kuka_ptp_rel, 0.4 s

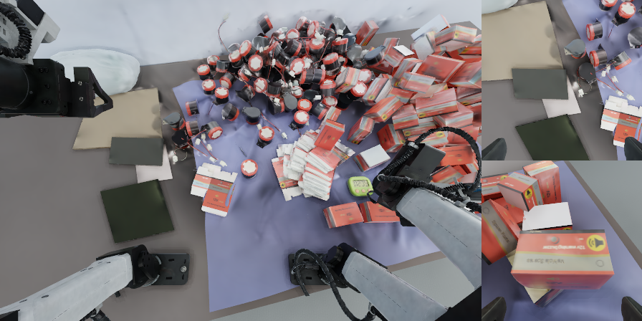R joints -31 74 26 -6 50 50, 157 -476 88, -8 -85 -52, -99 12 -5, 93. L joints 13 76 98 -83 6 11, 278 274 317, 50 0 -87, 0 -100 0, 94. Camera 58 -3 561, 41 0 -91, 0 -100 0

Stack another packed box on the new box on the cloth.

R: PTP_REL {A1 -2.45, A2 4.61, A3 -0.47, A4 7.39, A5 -0.69, A6 -3.12}
R: GRIP(93.5)
